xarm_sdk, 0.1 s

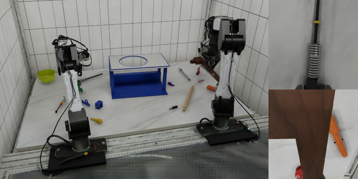R 308 -400 147, 0 0 -100, 14 -99 0, 12. L 585 295 65, 38 -32 -87, -82 -54 -16, 24. Camera -759 259 685, 85 -19 -49, -22 -98 0
right.set_servo_cartesian([308.4, -399.6, 147.3, -179.9, 0.1, 7.9])
right.set_gripper_position(110)
left.set_servo_cartesian([584.7, 294.6, 65.0, -169.6, -27.8, -61.5])
left.set_gripper_position(222)

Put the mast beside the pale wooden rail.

right.set_gripper_position(0)
left.set_servo_cartesian([585.0, 297.7, 59.4, -170.6, -27.9, -60.3])
left.set_gripper_position(226)
